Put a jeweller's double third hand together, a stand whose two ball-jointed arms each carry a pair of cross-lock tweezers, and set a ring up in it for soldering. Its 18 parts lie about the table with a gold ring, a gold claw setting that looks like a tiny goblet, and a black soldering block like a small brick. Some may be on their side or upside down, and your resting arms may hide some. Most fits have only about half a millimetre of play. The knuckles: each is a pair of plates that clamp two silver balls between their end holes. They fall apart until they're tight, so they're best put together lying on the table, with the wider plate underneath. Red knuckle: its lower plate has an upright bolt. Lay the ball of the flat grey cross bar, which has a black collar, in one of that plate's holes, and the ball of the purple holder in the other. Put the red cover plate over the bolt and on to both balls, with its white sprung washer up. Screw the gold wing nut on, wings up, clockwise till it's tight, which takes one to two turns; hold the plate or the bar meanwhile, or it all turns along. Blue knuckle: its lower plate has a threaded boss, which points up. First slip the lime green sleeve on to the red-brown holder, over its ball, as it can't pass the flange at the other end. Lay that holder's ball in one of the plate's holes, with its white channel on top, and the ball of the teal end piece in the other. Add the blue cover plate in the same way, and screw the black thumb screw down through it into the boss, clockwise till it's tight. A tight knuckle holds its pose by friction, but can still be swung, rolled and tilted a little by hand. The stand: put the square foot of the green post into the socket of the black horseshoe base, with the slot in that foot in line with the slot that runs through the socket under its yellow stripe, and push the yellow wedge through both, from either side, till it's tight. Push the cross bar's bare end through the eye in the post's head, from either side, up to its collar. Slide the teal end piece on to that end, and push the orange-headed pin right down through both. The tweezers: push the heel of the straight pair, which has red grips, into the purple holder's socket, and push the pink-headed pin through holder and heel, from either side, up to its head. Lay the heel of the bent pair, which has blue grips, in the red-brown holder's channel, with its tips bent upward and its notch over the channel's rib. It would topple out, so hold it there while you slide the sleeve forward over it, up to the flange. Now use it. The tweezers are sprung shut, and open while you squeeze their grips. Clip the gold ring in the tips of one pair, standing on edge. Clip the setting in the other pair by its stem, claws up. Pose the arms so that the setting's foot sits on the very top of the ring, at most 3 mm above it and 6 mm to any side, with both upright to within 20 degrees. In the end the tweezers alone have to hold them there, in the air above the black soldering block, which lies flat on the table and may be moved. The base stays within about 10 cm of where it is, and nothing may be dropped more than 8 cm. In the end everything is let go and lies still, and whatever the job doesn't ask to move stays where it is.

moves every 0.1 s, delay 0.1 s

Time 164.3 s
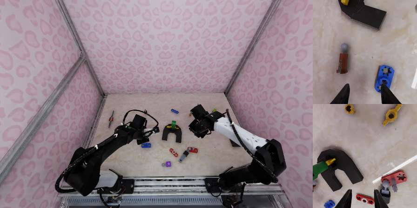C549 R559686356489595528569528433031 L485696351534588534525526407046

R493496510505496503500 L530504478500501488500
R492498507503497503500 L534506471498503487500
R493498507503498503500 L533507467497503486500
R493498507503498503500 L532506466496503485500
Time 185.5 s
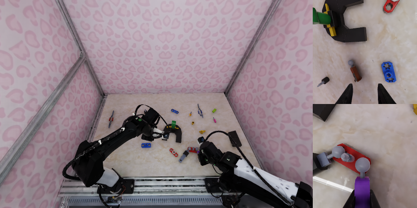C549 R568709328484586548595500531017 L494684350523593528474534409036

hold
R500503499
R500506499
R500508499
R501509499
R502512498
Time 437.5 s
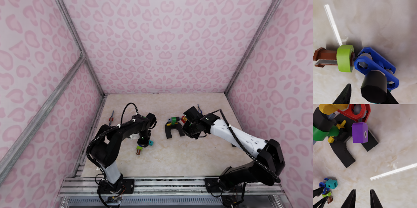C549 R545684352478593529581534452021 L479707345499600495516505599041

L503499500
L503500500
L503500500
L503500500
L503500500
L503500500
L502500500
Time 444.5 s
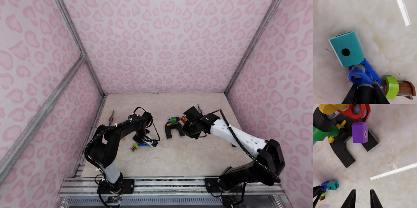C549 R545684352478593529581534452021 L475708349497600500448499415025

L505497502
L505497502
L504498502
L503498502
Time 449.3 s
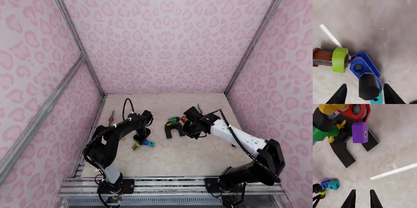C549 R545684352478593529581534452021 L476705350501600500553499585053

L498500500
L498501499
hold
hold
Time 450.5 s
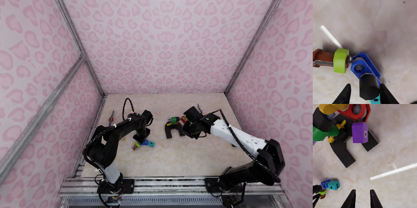C549 R545684352478593529581534452021 L476705350500600501553499585033

L501506502499501500476
L501506502499501500476
L501506502499501500476
L500509500498500500490
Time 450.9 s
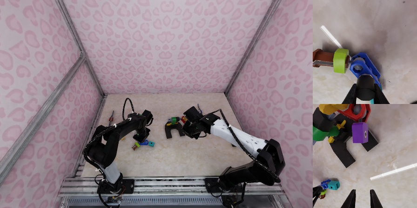C549 R545684352478593529581534452021 L476705350500600500554500584025

L499511497497500501490
L498513495497500501490
L498514495497500501490
L498514495497522501490
L498513495497544501490
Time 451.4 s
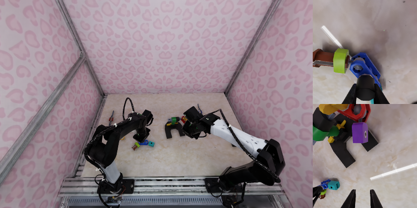C549 R545684352478593529581534452021 L476705350500600500555500583025

L498513495497562501490
L498513496497571501490
L499513497497576500490
L501513499498579499490
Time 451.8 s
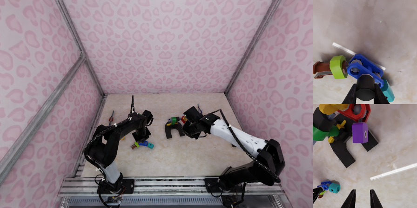C549 R545684352478593529581534452021 L475705349498600498590503543025

L502513500498580498490
L503513501498581497490
L504513502498581497490
L506513504499581496490
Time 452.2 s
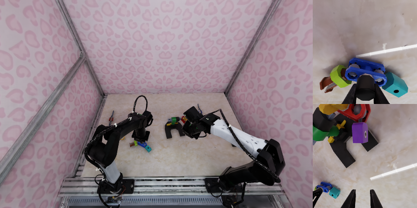C549 R545684352478593529581534452021 L473705348495600497595504470025

L509510507501559494490
L512507510503538493490
L512507510504520493490
L513507510504511493490
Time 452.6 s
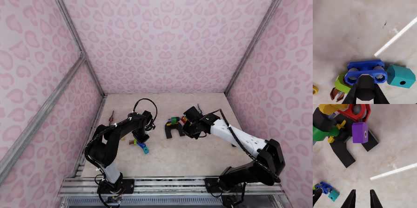C549 R545684352478593529581534452021 L473705348494600496566502425025

L513507510504506493490
L513507509504504493490
L513507509504503493490
L513507509504502493490
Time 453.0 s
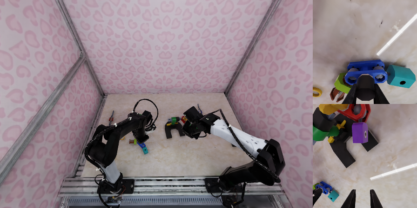C549 R545684352478593529581534452021 L473705348493600497562501422025

L513507509504502493490
L513507509504502493490
L513507509504502493490
L513507509504502493490
L513507509504501493490
L513507509504501493490
L513507509504501493490
L510505507503501495490
L507504505502501496490
L505503503501501498490
L502501502501500499490
L500500501500500500490
L501500500
hold
L502501501500500499526
L502501501500500499526
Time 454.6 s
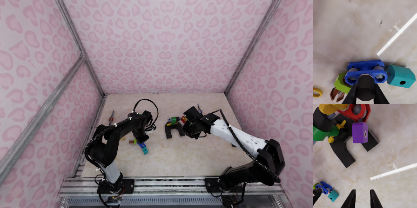C549 R545684352478593529581534452021 L473705348493600497562501421026

L502500501500500499522
L502498501
L502497501
L502497500
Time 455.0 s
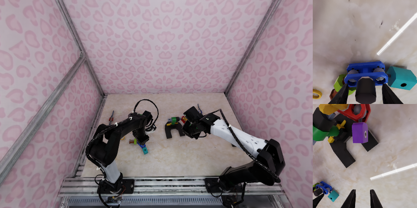C549 R545684352478593529581534452021 L473706348493600496561501421049

L501500500503500495500
L501502500505500492500
L500502499505478493500
L500500499504455495500
L502499500502436496500
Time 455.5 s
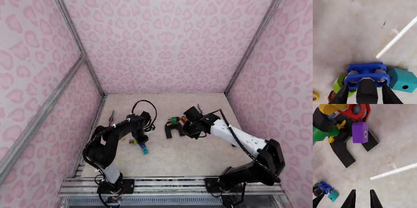C549 R545684352478593529581534452021 L472707348497600499568501426049

L501500499501426497500
L500500497500420497500
L499500496500418498500
L499500496500416498500
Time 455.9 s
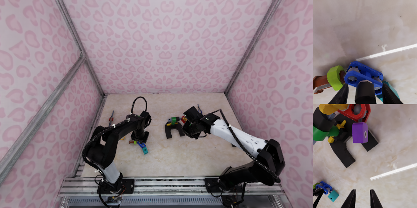C549 R545684352478593529581534452021 L473707349499600500598501483049

L498500496499415498500
L498500496499415498500
L498500495499415498500
L498500495499415499500
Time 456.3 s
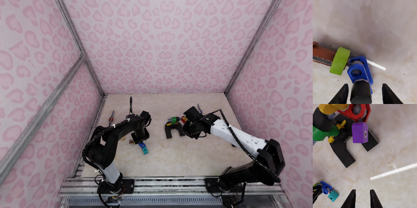C549 R545684352478593529581534452021 L473707349500600500582500557049

L497500495499415499500
L497500495499438499500
L497500495499460500500
L497500494499478500500
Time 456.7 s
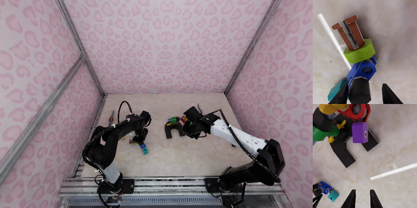C549 R545684352478593529581534452021 L474707350501600501527499596049

L496500494499488500500
L496500494499493500500
L496500494499495501500
L497500494499497501500
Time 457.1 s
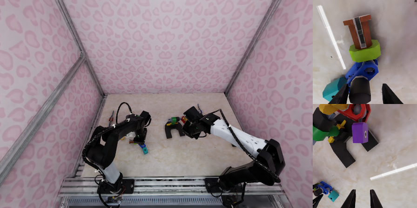C549 R545684352478593529581534452021 L473707349501600501515499599049

L497500495
L498500496
L498500497
L499500498
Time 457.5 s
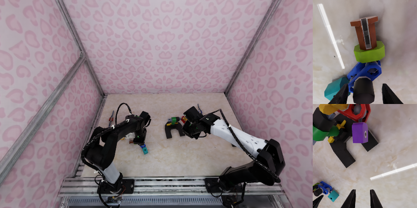C549 R545684352478593529581534452021 L473707349501600501512499599049

L499500498
hold
hold
hold
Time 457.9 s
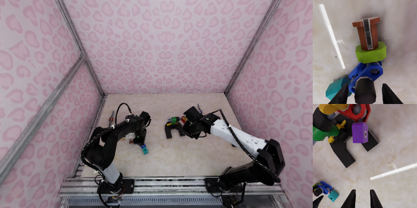C549 R545684352478593529581534452021 L473707348500600500512500599049

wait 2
L499502500500500500493
L498503500500500500493
L499503500500500500489
L499502501501500500493
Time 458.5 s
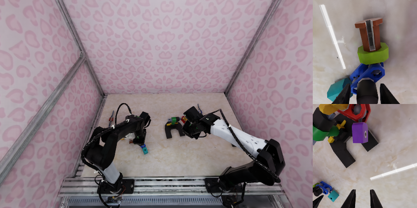C549 R545684352478593529581534452021 L472707347500600499512501599041

L500501503
L500501503
L501500504
L501500504
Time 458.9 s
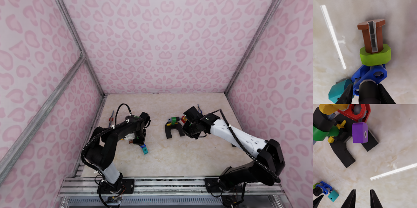C549 R545684352478593529581534452021 L472707347500600499512501599036

L501500503501500499464
L501500503501500499464
L500500501500500499476
L500500501500500500476
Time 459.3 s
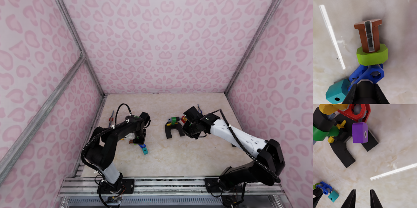C549 R545684352478593529581534452021 L472707348500600500512500599025

L500500501500500500476
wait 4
R497498501504495504526 L501485501
R494496502507491509526 L501470502501500499490
R494496501507491509515 L501469502
R492492501507489510500 L503461505504502497490
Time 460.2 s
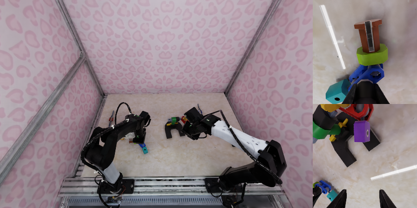C549 R544684351475592530581537455046 L473704349500600500512500599025

R489491503508488511500 L505459506505503496490
R489492502508487511500 L507454508506504495490
R491493501507489509500 L507463507505503495490
R489491501508488510500 L507462503505506494490
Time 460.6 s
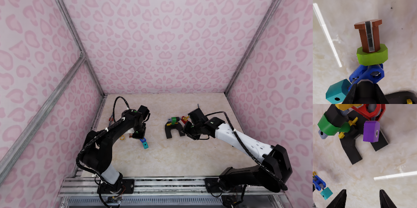C549 R543683352465588533581546464046 L474693352504600507514492599025

R488490501509487512500 L507460500504509493490
R489491501509487512500 L508455501505511491490
R486488501511484514500 L510451500507516489490
R484486502513482516500 L510451496508520488490
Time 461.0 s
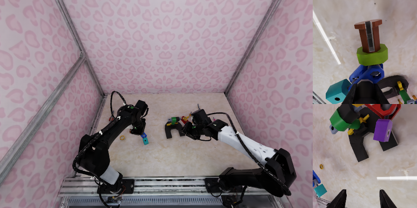C549 R542682352455582534579555474046 L475682354511599512520486597025

R482485501514480518500 L510457492507523487490
R481483501515479519500 L511461490507525487490
R480481501516478519500 L512468490507527487490
R480480500517478520500 L514472490508528486490
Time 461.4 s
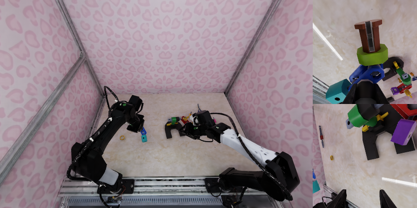C549 R539681352439572534574567490046 L475672353523596515536477591025

R480479499518478520500 L516475491510528485490
R480478498518478521500 L516476493511528485490
R480477498518477521500 L518478493512528484490
R481477498518477521500 L518481494512528484490
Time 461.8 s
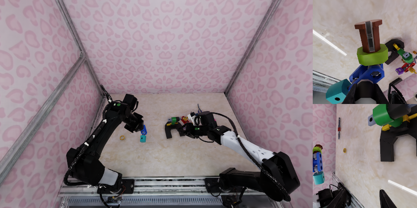C549 R535679353423557530562578509046 L477666351537592514553467578025

R482480498518477520500 L518485495514527484490
R483482496517477520500 L519487496515526483490
R484482495518478520500 L520488498517525482490
R485481494518478520500 L521487502519525481490
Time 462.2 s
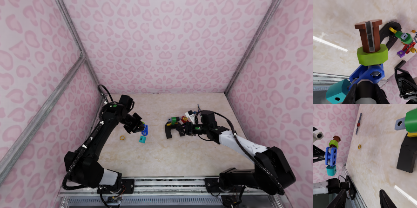C549 R531676354411539522544585528046 L479665349550586511564454562025

R486480494518478520500 L521487505521524480490
R487479494519478520500 L521487507522523480490
R488480493519478520500 L521487508524522479490
R489481492519478520500 L521486509526521479490
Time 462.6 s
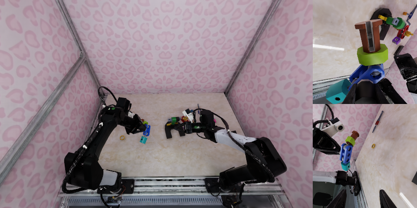C549 R527673354403522510524586545046 L482666349564576511567439543025

R490481490518478520500 L521486511527520478490
R491481489517479520500 L521486512528519478490
R495482489514484515500 L522487513529517477490
R498484488512489510500 L522488514530516477490
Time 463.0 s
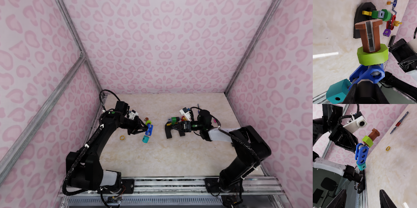C549 R523671355400505495501583556046 L485669351576564512561424522025

R501484489510493506500 L523489514530515475490
R502490492507495503500 L525489514531514474490
R502495494504496502500 L530489511528511471490
R501497495502497501500 L535488508524509469490
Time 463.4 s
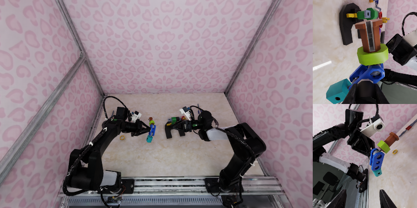C549 R523668353401499489493578562046 L489675353587548515548412502025

R501498496502498501500 L529480507519508475490
R500501498 L531468503514507475490
L530464500509505476490
R500502500 L528466494505505477490
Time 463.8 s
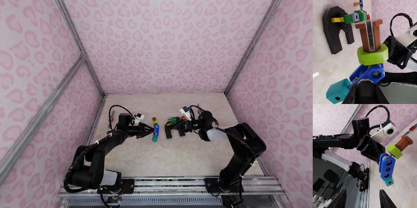C549 R523666352401498487490576564046 L495678354594529519531405495025

R500503500 L521469495505505483490
R500503500 L517467496505505485490
R500503500 L514468494505505487490
R500502501 L514473491503505488490
